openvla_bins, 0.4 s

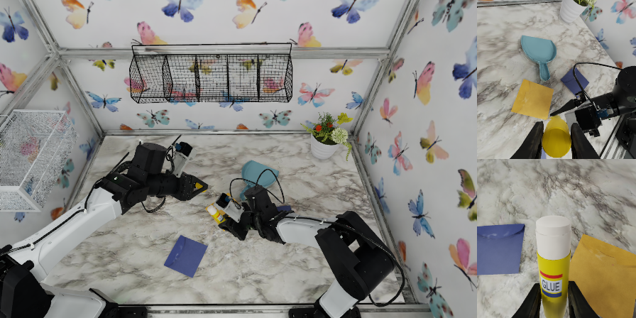R -48 204 872, -75 18 64, 39 -66 64, 24. L -110 75 773, 69 8 72, 70 18 -69, 25. Camera 876, 0 -64 -77

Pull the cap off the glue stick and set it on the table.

128 128 128 127 128 128 0 128 128 128 128 128 128 0
